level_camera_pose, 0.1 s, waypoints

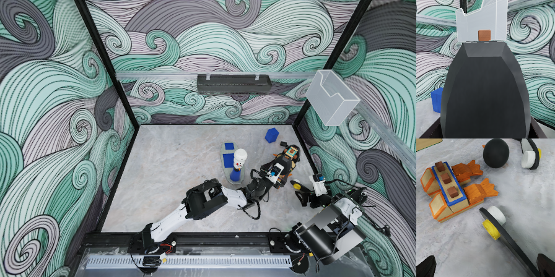R 483 785 348, -20 64 74, 97 1 25, 98. L 346 690 420, 70 -19 69, 70 -1 -72, 78. Camera 869, 0 75 66, 100 0 0
R621696337480564574597501525098 L586673355570481569570499428078

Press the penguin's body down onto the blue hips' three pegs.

R622696338481565574597501525098 L588681356571486569570500428037
